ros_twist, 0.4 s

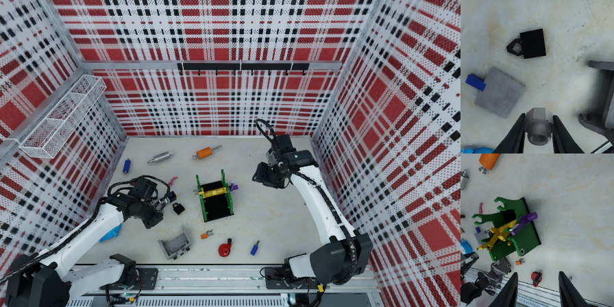R 289 -186 229, 29 38 -88, -10 -90 -42, 43. L 208 220 89, 24 -14 -96, -79 -61 -11, 27. Camera -124 -71 879, 65 0 -76, 0 -100 0

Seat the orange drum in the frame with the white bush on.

right_twist: {linear: {x: -0.002, y: 0.133, z: 0.027}, angular: {x: 0.40, y: 0.55, z: -0.10}}
right_gripper: {position: 0.045}
left_twist: {linear: {x: 0.027, y: -0.048, z: 0.065}, angular: {x: -0.11, y: -0.52, z: -0.47}}
left_gripper: {position: 0.000}
